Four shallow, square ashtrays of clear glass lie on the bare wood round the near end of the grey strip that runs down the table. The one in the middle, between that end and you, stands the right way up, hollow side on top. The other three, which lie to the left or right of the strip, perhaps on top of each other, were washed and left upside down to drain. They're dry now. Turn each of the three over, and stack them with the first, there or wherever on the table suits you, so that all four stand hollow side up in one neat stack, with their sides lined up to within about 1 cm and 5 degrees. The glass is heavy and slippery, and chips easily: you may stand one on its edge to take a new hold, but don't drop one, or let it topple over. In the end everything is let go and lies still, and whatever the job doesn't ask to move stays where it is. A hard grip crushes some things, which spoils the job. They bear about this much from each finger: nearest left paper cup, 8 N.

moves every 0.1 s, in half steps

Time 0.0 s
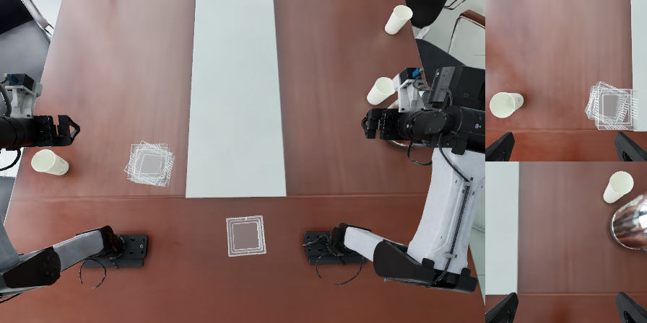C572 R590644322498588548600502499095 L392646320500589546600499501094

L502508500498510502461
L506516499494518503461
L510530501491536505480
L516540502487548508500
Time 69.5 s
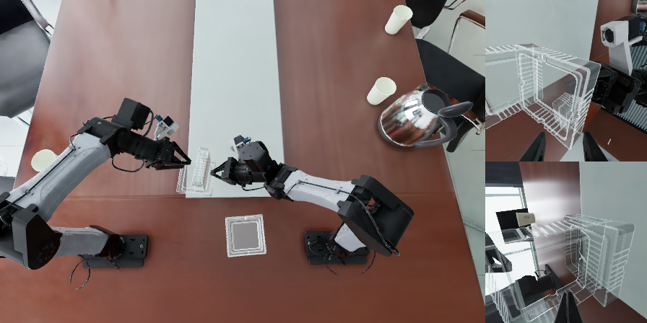C572 R480695305414549513548587491001 L464681308575565484566425503036

R500502500500500500505 L505466505516508439500
R500502500500500500505 L507464505517508445500
R500502500500500500505 L507466505518506455500
R500502500500500500505 L507472505517506461500
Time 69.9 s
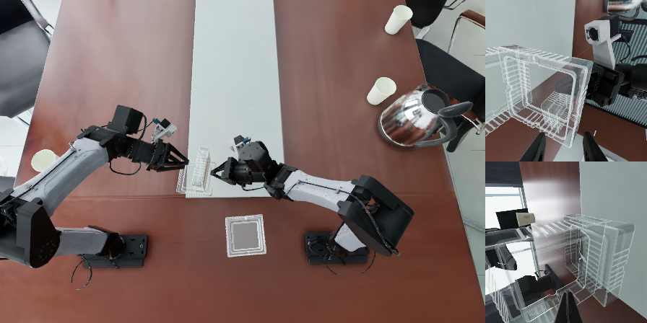C572 R480695305414549513548587491001 L463682308587547484548413504036

R500502500500500500505 L505478505516504466500
R500502500500500500505 L503484506514504468500
R500502500500500500505 L503482506515504474500
R500502500500500500505 L503476506514504480500
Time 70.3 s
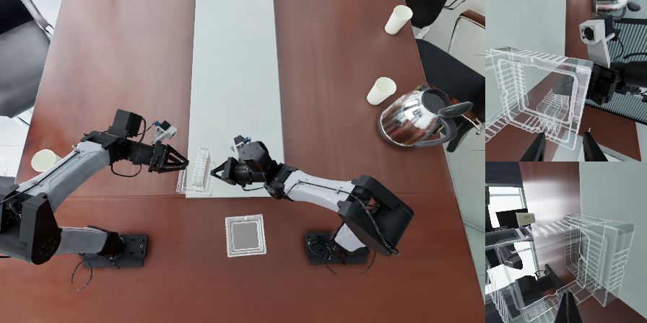C572 R480695305414549513548587491001 L464683308591538484539408503036

R500502500500500500505 L503472506514504484500
R500500500500500500505 L503472506514502486500
R500500500500500500505 L501474504513502488500
R500500500500500500505 L501474504513502488500
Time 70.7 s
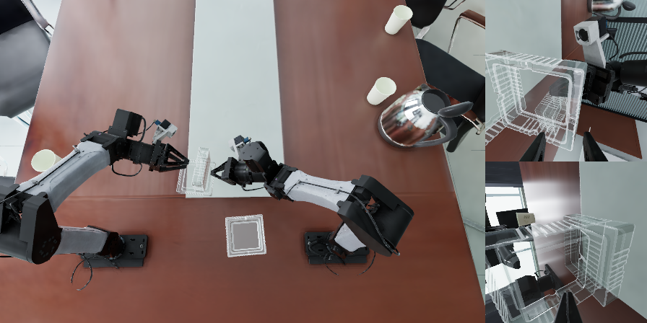C572 R480695305414549513548587492001 L464683309592536485537407501036

R500500500500500500505 L500478502511502491500
R500500500500500500505 L500482500509502493500
R500500500500500500505 L500486498507502495500
R500502500500500498505 L500490498
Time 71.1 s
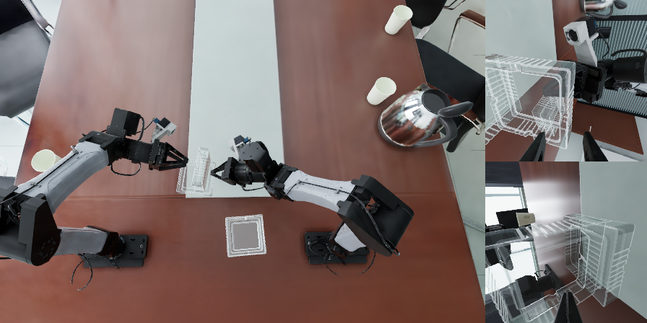C572 R480695305414549513548587492001 L464680309593533485533406497036

R500500500500500500505
R500500500500500500505
R500500500500500500505
R500500500500500500505
R500500500500500500505 L508506501498500502512
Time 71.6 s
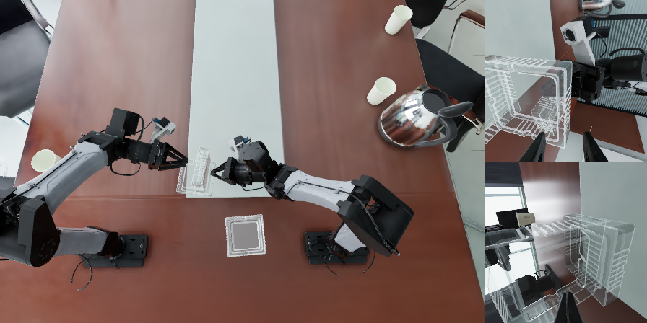C572 R480695305414549513548587492001 L464680309593533485532405496039

R500500500500500500505 L516510502498500502512
R500500500500500500505 L524514501498500502506
R500500500500500500505 L529518502
R500500500500500500505 L533518502
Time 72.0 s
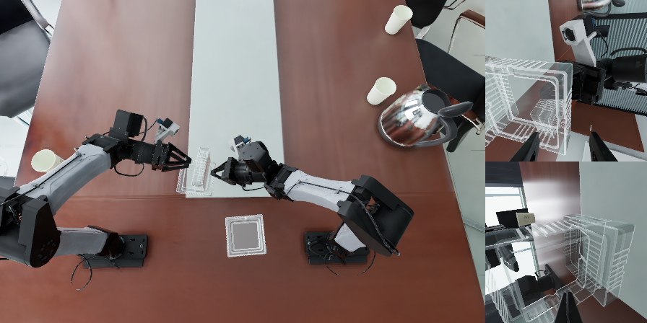C572 R480695305414549513548587492001 L467681309594532484531405496048

R500500500500500500505 L531516504
R500500500500500500505 L527518507
R500500500500500500505 L523516507499496504500
R500500500500500500505 L517514510499496504500
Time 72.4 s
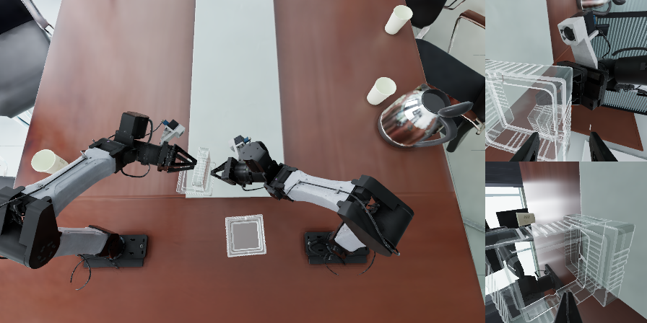C572 R480695305414549513548587492001 L470682308594531484531405496048

R500500500500500500505 L517514508499496506500
R500500500500500500505 L519516508499496506500
R500500500500500500505 L523520505499496506500
R500500500500500500505 L517520504499496506500
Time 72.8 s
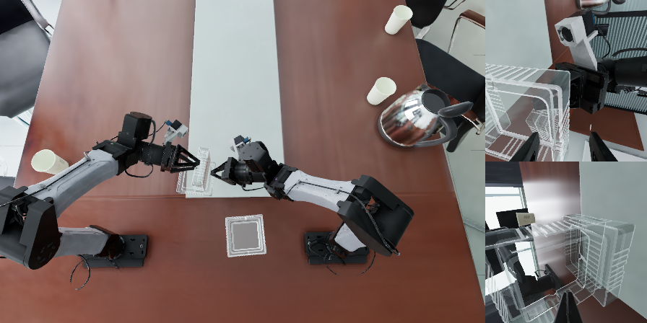C572 R480695305414549513548587492001 L473682308594531483530405496048

R500500500500500500505 L511518507499496506500
R500502500500500500505 L507514509499496506500
R500500500500500500505 L505514509499496506500
R500500500500500500505 L505516507497496506500
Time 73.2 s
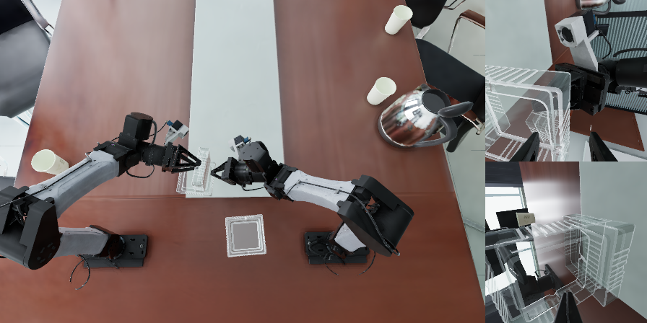C572 R480695305414549513548587492001 L473682308594531484530405495048

R500500500500500500505 L505516507497496506500
R500500500500500500505 L505514507497496506500
R500500500500500500505 L505512505
R500500500500500500505 L502506504
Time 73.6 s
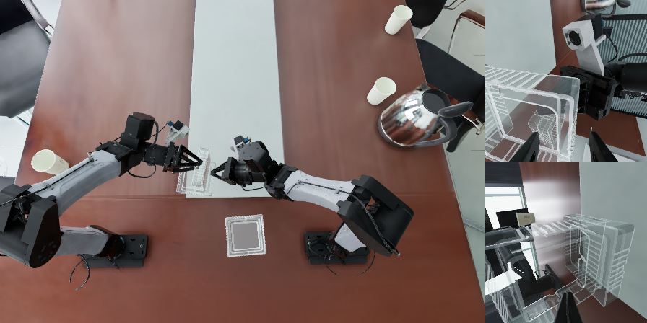C572 R480695305414549513548587492001 L474684308593533485533406497048

R500500500500500500505
R500500500500500500505
R500500500500500500505
R500500500500500500505
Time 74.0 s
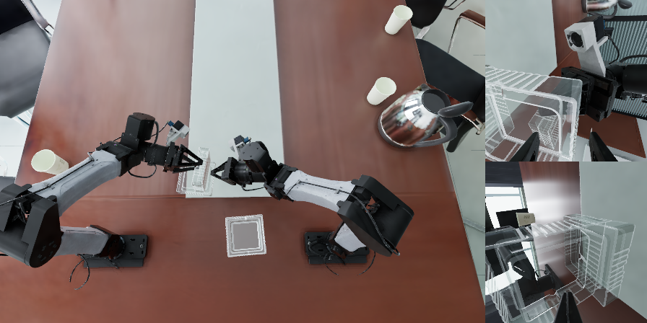C572 R480695305414549513548587492001 L474684309593534485534406498048

R514498498500500500505 L500498500502502498460
R526494497500500500505 L500498500502502498460
R542486495500500500505 L500498500502502498472
R548472494502498502505 L498502498498500500488
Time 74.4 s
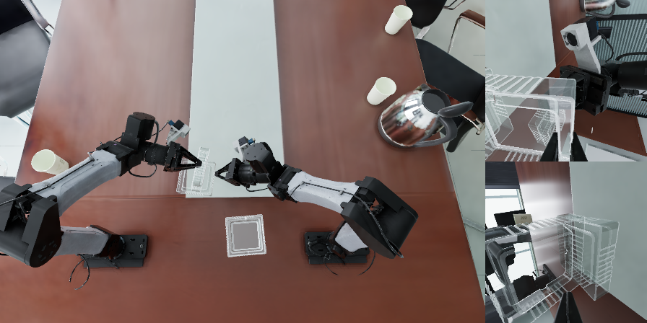C572 R484696305414550514548587490001 L474684309593533485533406496012

R547466492502498502505 L498498498498500500489
R547470488502496500505 L498496498498500500489
R542480484500494498505 L498488498499500506490
R538486485500494498505 L498478498500500512490
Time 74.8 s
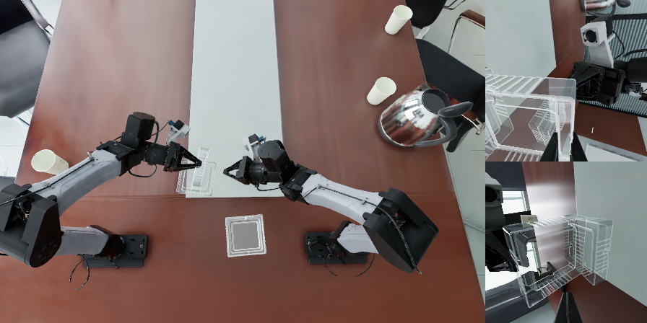C572 R490691305413548515547588490001 L474684309593533485533406496012

R525494487500494498505 L498466498501500522490
R515500488500494498505 L498454496504500530490
R507500489500494498505 L504454481513508523490
R505498491500496498505 L508456469522516513490
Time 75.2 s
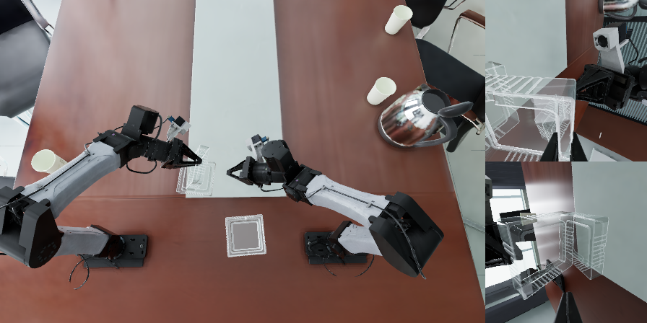C572 R493691304413548514547588490001 L474682310587547486547412497012

R505498493500496498505 L516458450533528508490
R503496494502498500505 L523454441545538506490
R503494496502498500505 L530444436557550503490
R502494498502498500505 L532438435567556501490
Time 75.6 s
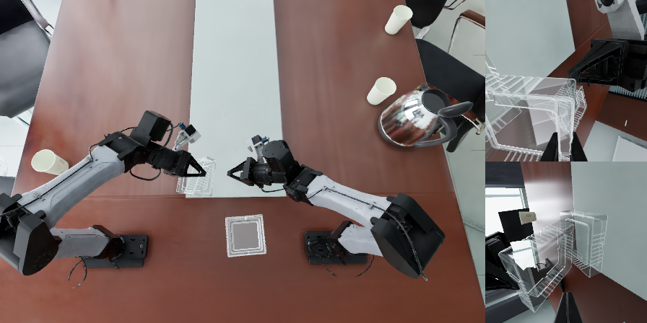C572 R493690303414549513548587491001 L477682299578559478553420473012

R500498498500498500505 L529442440569562501490
R500500500500500500505 L523450447569564501490
R498500502500500500505 L517456458569566501490
R498500502500500500505 L514464466567568501490
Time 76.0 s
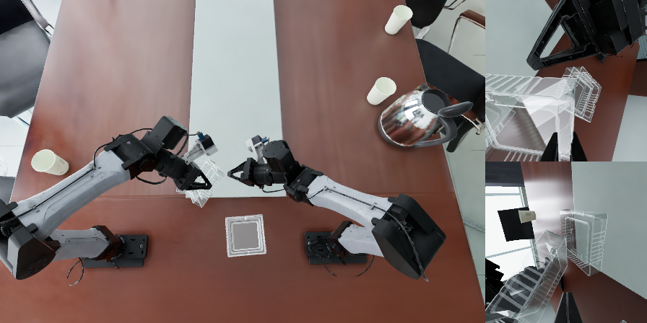C572 R493690303414549512548587491001 L481679291568568473544433440012

R498500502500500500505 L510472470563570502490
R498500502500500500505 L511480474561572502490
R498500502500500500505 L509484475559576501490
R498500502500500500505 L509482475559576501490
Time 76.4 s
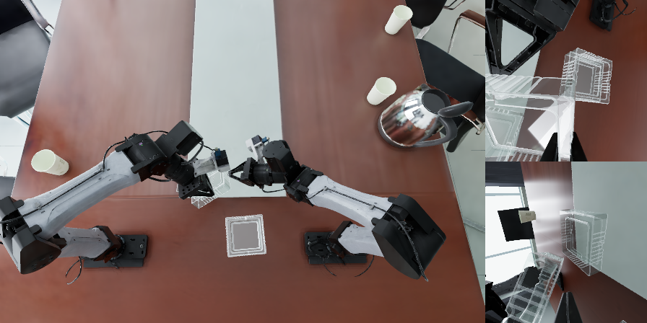C572 R493690303414549512548587491001 L484678285553580471516457411012

R498500502500500500505 L511478474556578499490
R498500502500500500505 L511476476554580499490
R496496502500500502505 L513476476552582497490
R494492503502500504505 L517478472548584496490
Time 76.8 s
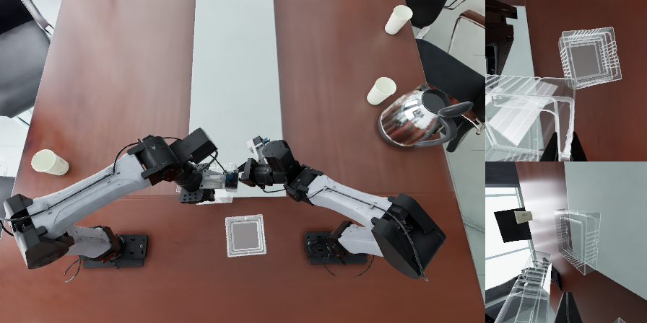C572 R494692303415551512550586489001 L484678282538589475484480403012

R492488503505500505505 L520480467546588496490
R491484505505500505505 L520480467544588496490
R491482509507502507506 L523484459540594497490
R489478511507502509506 L528486450534598496490
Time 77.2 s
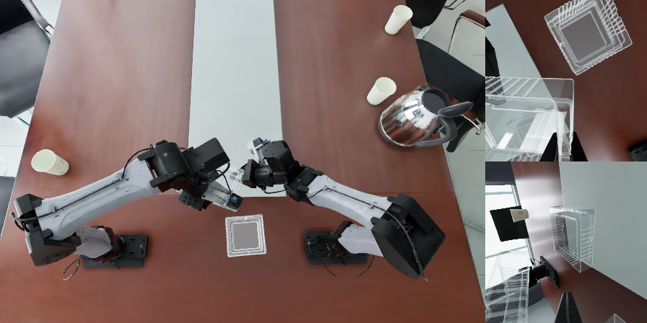C572 R495694301416553509552585488001 L483678282522597487454498411012

R488476514507504509505 L542494434529606492490
R486472518509504511505 L556500420525612489490
R485466524511506511505 L574518398519620488490
R482460533514510512505 L591534375512628486490
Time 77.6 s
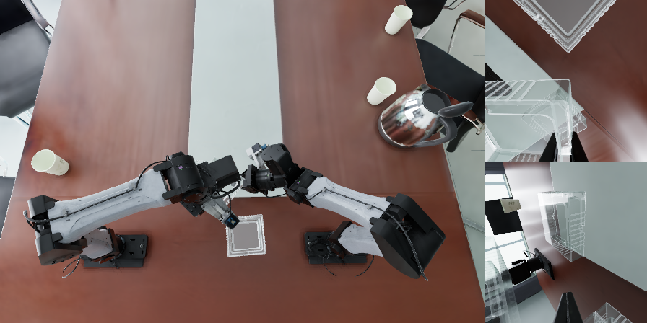C572 R496697296417556501556582488001 L480681282503600504429505430013

R480450547516514516505 L605548357504628483490
R473436560523518521505 L613560340493628481490
R465422575528520527505 L618558334481622476490
R455402590536522532505 L621556329469614476490
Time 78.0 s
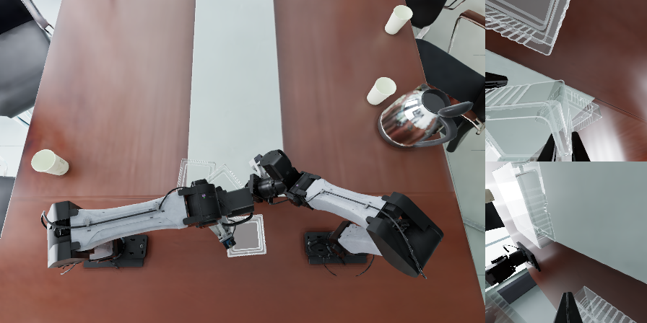C572 R501706288424564491564574480001 L481688280492597523412504453015

R447384604543524539505 L616542338458598471490
R438372615550524544505 L612532338450588468490
R433364620553524548506 L608526339443580467490
R431360622555524549506 L606524339441578467490
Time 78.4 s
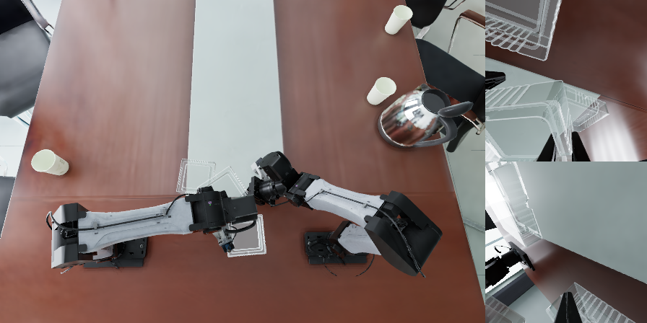C572 R502708287426567489567571478000 L482689280491596528408503460015

R431360622555524549506 L606524339441576467490
R431360622555524549506 L606524337441576467490
R431360622555524549506 L606524337441576467490
R431360622555524549506 L606524337441576467490
R431360622555524549506 L608524337441576467490
R431360622555524549506 L608524337441574467490
R431360622555524549506 L608524337439574467490
R431360622555524549506 L606524337439574467490
R431360622555524549506 L608524337439574467490
R431360622555524549506 L606524337439574467490
R431360622555524549506 L606524337439574467490
R431360622555524549506 L608524337439574467490
R431360622555524549506 L608524337439574467490
R431360622555524549506 L606524337439574467490
R431360622555524549506 L608524337439574467490
R431360622555524549506 L608524337439574467490
R431360622555524549506 L608524337439574467490
R431360622555524549506 L500500500500500500490
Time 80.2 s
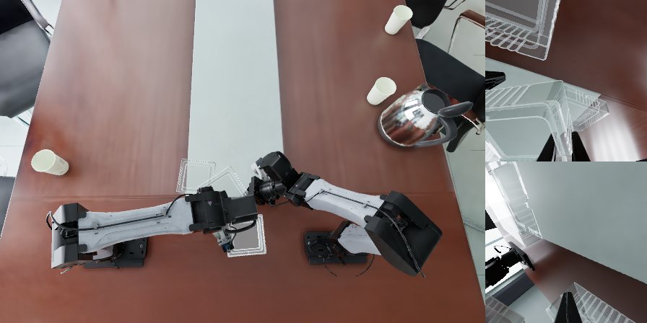C572 R502708287426567489567571478000 L482689280490595528408502461015

R431360622555524549506
R431362620553524550506 L505502491
R441374592544516543505 L511506472488510498490
R447382577537512538505 L515508460484516498490
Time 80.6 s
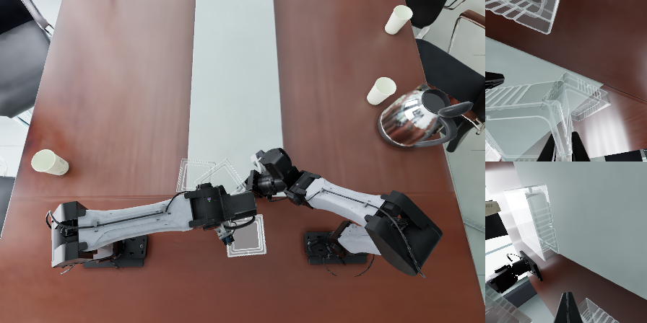C572 R500705294423563500562576482001 L480688285488593535410505456015

R449386571535510538505 L517510458479516497490
R448386569533510536505 L516510456479516497490
R448386569533510536505 L516510456479516497490
R448386567533510536505 L518510455479518497490
R450386567533510536505 L513504460479518497490
R450388567533510536505 L508496465479518497490
R450388567533510536505 L499484474479518497490
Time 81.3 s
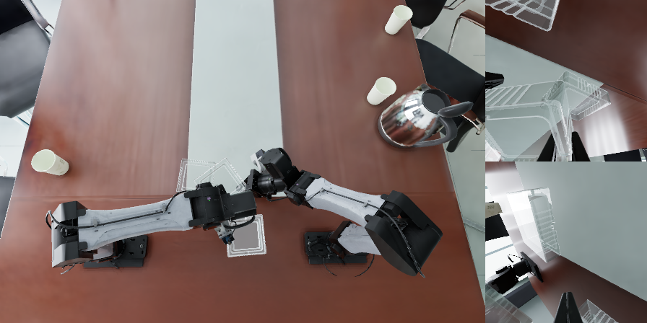C572 R500704294422563501562577482001 L480688286488593535411505455015

R450388565533508536505 L491472481479518497490
R452392563531508534505 L484460486479518497490
R457398558528508533505 L480454486479520497490
R462410551526508529505 L478454485480520499490
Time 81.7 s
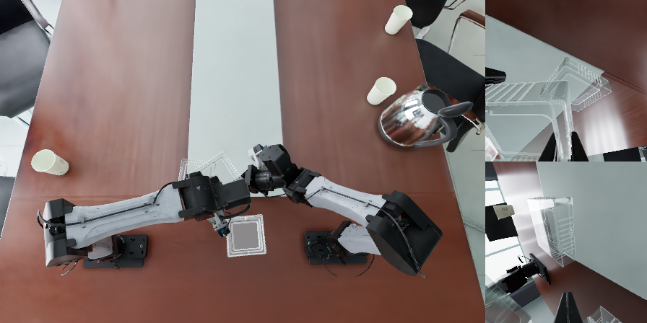C572 R496699298419558505557581485001 L477683290489593535411507455013

R473426540521506523505 L478458483480520499490
R480440531516504518505 L483464478478520501490
R487458522514504514505 L485472474478518501490
R491474511509502509505 L487486465478518503490
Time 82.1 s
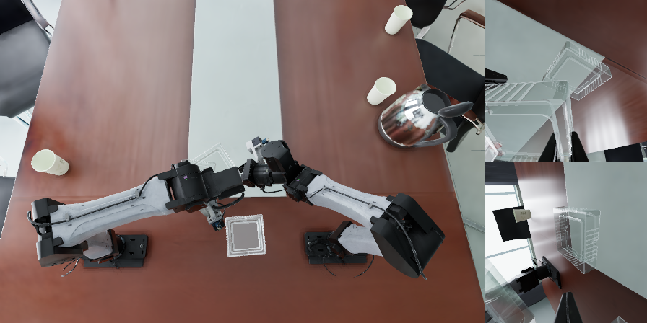C572 R494692302415551510550586489001 L475677294490593536411508455013

R495486505505500505505 L493496459478518503490
R498494500502500502505 L494502456478518503490
R498496500502500502505 L494502454478518503490
R498496500502500502505 L494502454478518503490
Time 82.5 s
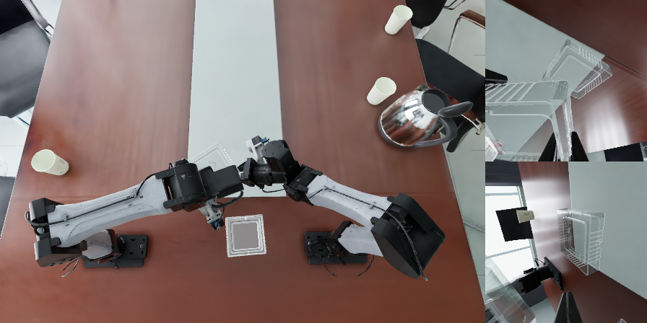C572 R493691303414550512549587490001 L474676294491593536411509455013

R498496500502500502505 L494504454478518503490
R500500500500500500505 L496504454478518505490
R500502498500500500505 L496506454476518505490
R500502498500500500505 L496506454476518505490
R505508493500500500505 L493502459476518505490
R512514486500500500505 L489498461476518505490
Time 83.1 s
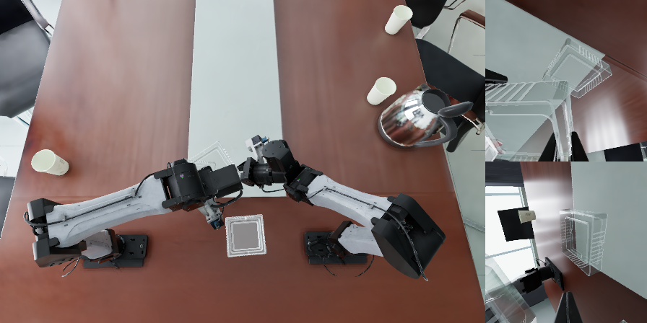C572 R493691303414549512548587491001 L474676294491593536411509455013

R523524479500500500505 L483492466476518505490
R537538471498498498505 L478490469476518505490
R553550471495498495505 L472486471478516505490
R567564473493498491505 L469482476481516507490
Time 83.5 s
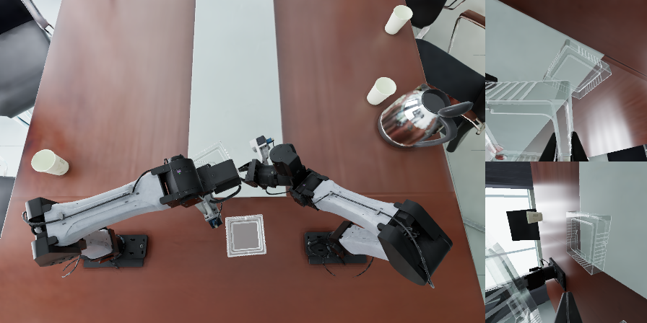C572 R497687303411542517542591496001 L473676294492595531409506458013

R581570484488498487505 L469480476485514506490
R584586475484492482505 L476474487492510501490
R573616458472488473505 L484470498
R553628439464484468505 L486470502
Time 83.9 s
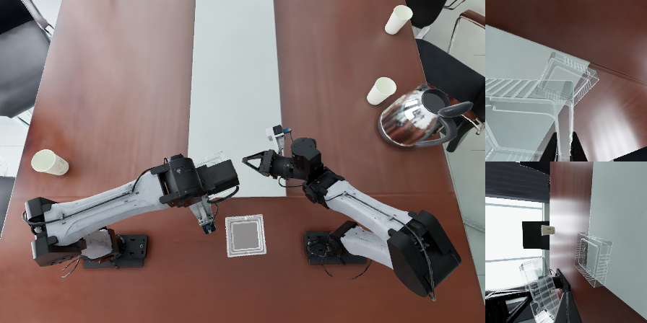C572 R505682311409533527535593504001 L472676291490597524407500463012

R535626429462482469505 L488470504505500493490
R529622428460484469505 L486468504505498493490
R527624430460486469505 L486468504505498493490
R528624432458488469505 L487468506505498495490
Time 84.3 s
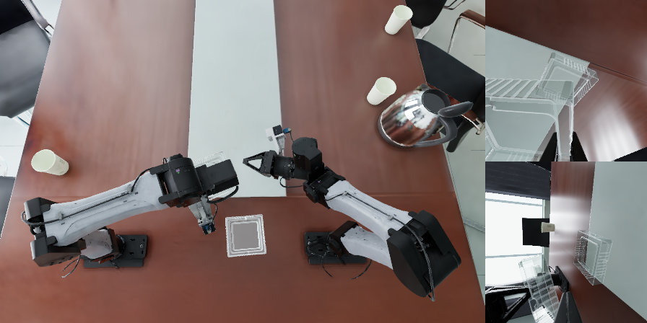C572 R505682310409533525535593506001 L472676291490597524407500464012

R530624432457488467505 L489472506505498495490
R542616450460492469505 L493478505505498495490
R549598470462494473505 L497486504
R547570486469496480505 L501494506
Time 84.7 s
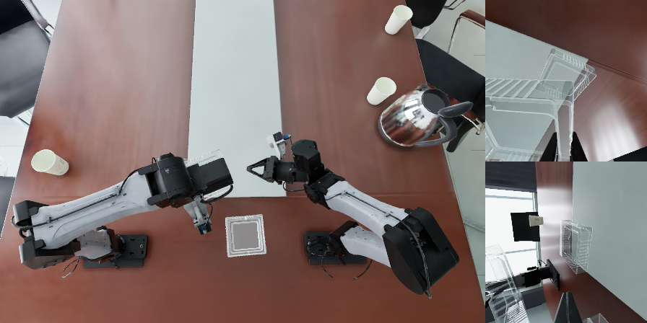C572 R509691307411541519541591500001 L470673291493597525407503463012

R541552491474496483505 L503498506
R530544484476494485505 L503500506
R524536485478496487505 L502502504
R519530490478496489505 L502504502
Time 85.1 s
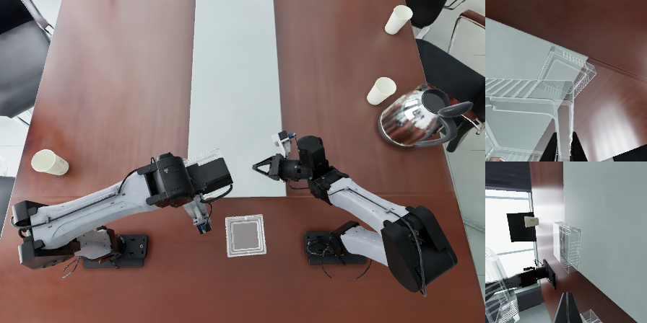C572 R513693309411543518543590499001 L470672291492596526407503463012

R519530493478498489505 L502504502
R520528495478498489505 L502504500
R519528493478498489505 L502504500
R514528486478498489505 L502504500
